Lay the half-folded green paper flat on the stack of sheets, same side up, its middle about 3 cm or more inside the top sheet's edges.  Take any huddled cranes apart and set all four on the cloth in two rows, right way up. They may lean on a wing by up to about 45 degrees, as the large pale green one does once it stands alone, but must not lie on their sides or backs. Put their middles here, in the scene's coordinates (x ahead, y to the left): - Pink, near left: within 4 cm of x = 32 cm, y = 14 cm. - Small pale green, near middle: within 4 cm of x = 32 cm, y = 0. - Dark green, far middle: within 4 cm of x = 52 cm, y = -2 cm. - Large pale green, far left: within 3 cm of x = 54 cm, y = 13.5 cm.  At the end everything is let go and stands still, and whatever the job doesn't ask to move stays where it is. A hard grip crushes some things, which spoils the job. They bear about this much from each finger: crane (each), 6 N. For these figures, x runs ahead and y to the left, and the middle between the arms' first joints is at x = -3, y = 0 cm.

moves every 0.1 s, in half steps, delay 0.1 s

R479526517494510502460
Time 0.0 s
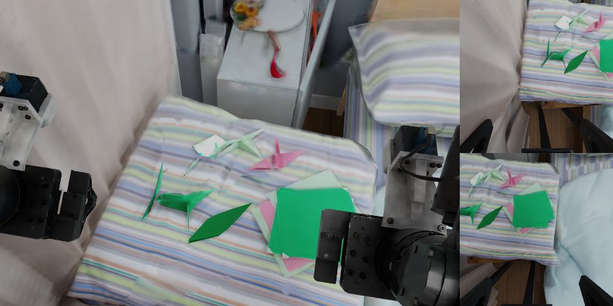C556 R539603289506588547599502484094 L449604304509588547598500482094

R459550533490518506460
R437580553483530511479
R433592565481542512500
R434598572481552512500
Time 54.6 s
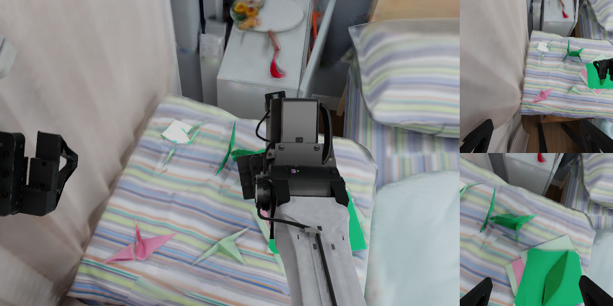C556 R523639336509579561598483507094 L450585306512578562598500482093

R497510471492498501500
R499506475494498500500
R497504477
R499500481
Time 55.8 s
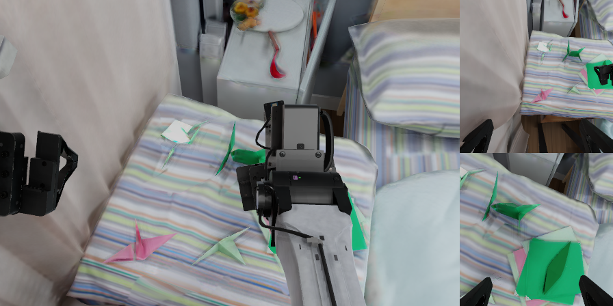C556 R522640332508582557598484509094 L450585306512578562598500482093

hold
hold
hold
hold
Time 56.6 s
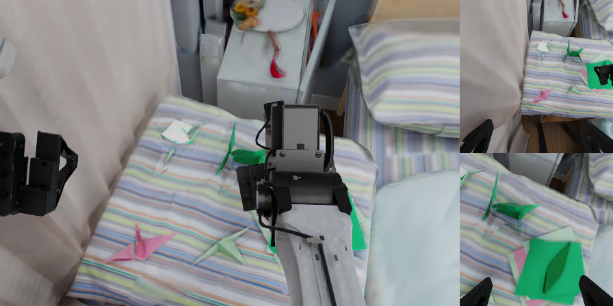C556 R522640332508582557598484509094 L450585306512578562598500482093

done
